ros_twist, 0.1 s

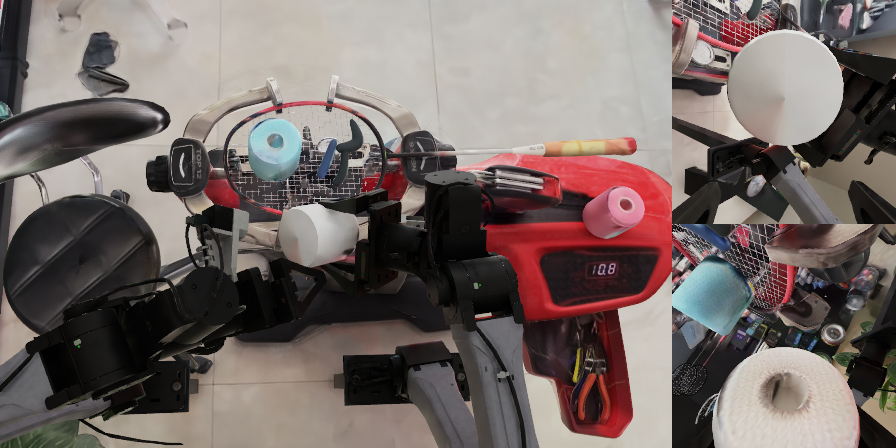R 186 -80 1178, 32 76 -56, -87 -1 -50, 80. L 111 -28 1214, 32 -77 -56, 6 -57 82, 92. Camera -3 2 1932, 26 -12 -96, -3 -99 11

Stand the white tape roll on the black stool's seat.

right_twist: {linear: {x: 0.000, y: 0.000, z: 0.000}, angular: {x: 0.00, y: 0.00, z: 0.00}}
right_gripper: {position: 0.063}
left_twist: {linear: {x: 0.069, y: -0.066, z: -0.051}, angular: {x: -0.02, y: -0.01, z: -0.03}}
left_gripper: {position: 0.092}
